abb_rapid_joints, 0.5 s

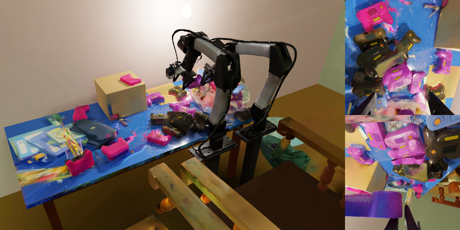R joints 16 77 68 -55 -31 113, 275 33 208, 22 61 -76, -97 6 -24, 7. L joints -1 81 88 -85 -17 -98, 266 183 244, 22 29 -93, 96 12 26, 67. Camera -777 828 864, 72 -42 -55, -50 -86 0
T_ROB_R: MoveAbsJ [15.7,77.5,68.4,-54.7,-31.3,112.8], vmax, fine, tool0;
T_ROB_R: g_MoveTo 7.2;
T_ROB_L: MoveAbsJ [-1.4,80.8,88.3,-84.7,-16.5,-98.1], vmax, fine, tool0;
T_ROB_L: g_MoveTo 67.2;

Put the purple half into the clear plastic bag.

T_ROB_R: MoveAbsJ [0.9,76.9,73.5,-70.0,-34.3,94.8], vmax, fine, tool0;
T_ROB_R: g_MoveTo 0.0;
T_ROB_L: MoveAbsJ [10.5,70.8,73.5,-74.4,-13.8,-64.5], vmax, fine, tool0;
T_ROB_L: g_MoveTo 67.9;
